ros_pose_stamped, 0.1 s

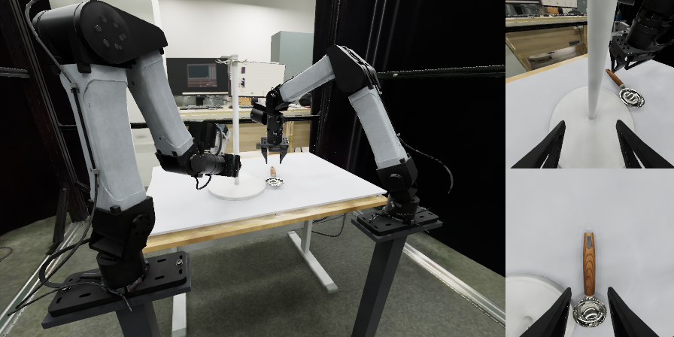R 407 -134 66, 23 -10 -97, -34 -94 1, 51. L 315 64 102, 75 -55 -36, -59 -81 0, 71. Camera -326 180 341, 89 -27 -36, -30 -96 0
right_pose: {position: {x: 0.4073, y: -0.1338, z: 0.0663}, orientation: {x: 0.977, y: -0.170, z: 0.123, w: 0.028}}
right_gripper: {position: 0.0515}
left_pose: {position: {x: 0.3153, y: 0.0642, z: 0.1023}, orientation: {x: 0.785, y: -0.254, z: 0.537, w: 0.175}}
left_gripper: {position: 0.0715}

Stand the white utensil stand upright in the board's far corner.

right_pose: {position: {x: 0.4080, y: -0.1342, z: 0.0624}, orientation: {x: 0.978, y: -0.170, z: 0.121, w: 0.028}}
left_pose: {position: {x: 0.3174, y: 0.0619, z: 0.1004}, orientation: {x: 0.780, y: -0.254, z: 0.543, w: 0.181}}
left_gripper: {position: 0.0707}
